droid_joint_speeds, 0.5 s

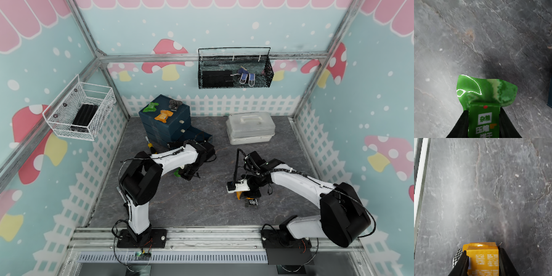R joints 30 78 44 -48 -24 -69, 172 -126 66, -9 41 -91, 98 18 -1, 30. L joints -43 109 78 -67 -23 -107, 277 141 65, 16 37 -91, 90 -43 -2, 30. Camera -136 30 859, 63 0 -78, 0 -100 0

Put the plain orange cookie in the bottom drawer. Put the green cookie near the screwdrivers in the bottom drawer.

[0.00, 0.00, -0.01, 0.01, 0.00, 0.00, 1.00, 0.00, 0.00, 0.00, 0.00, 0.00, 0.00, 1.00]
